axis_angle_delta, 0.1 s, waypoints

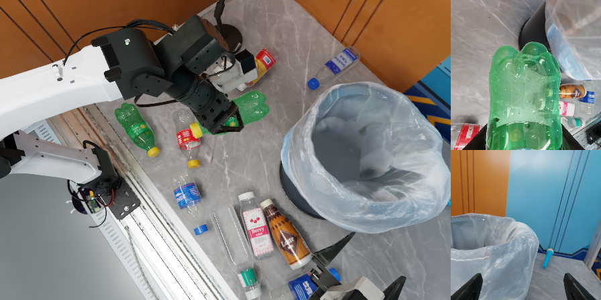R 303 -167 271, 99 9 12, 7 -99 16, 84. L 305 175 206, 40 -44 -80, -16 -90 41, 58. Camera 148 -1 747, 18 23 -96, 77 -63 0

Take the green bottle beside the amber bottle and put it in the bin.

right position: -1.4 3.1 1.4; rotation: -0.73 -0.39 -0.56 1.6; gripper: 8.3
left position: -0.4 0.7 1.8; rotation: -0.34 0.16 0.93 5.9; gripper: 5.2
